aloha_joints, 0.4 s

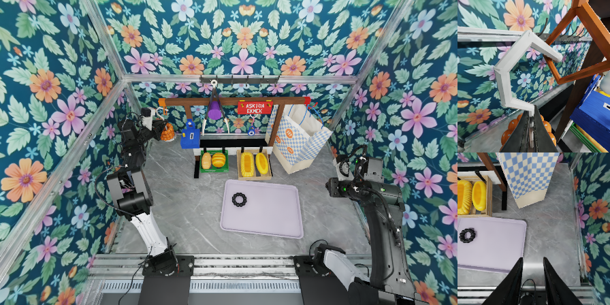R joints -13 55 69 -69 -9 -10, 232 -334 256, 56 1 -83, 0 -100 -1, 33. L joints 22 112 86 26 57 0, 545 370 294, 81 -58 -6, -58 -81 1, 7. Camera -127 72 901, 63 -1 -78, 0 -100 1
[0.383, 1.949, 1.500, 0.447, 0.997, 0.004, 0.07, -0.234, 0.967, 1.206, -1.206, -0.153, -0.178, 0.36]

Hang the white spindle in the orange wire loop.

[0.364, 1.899, 1.450, 0.448, 0.980, 0.003, 0.00, -0.234, 0.967, 1.206, -1.206, -0.153, -0.178, 0.35]
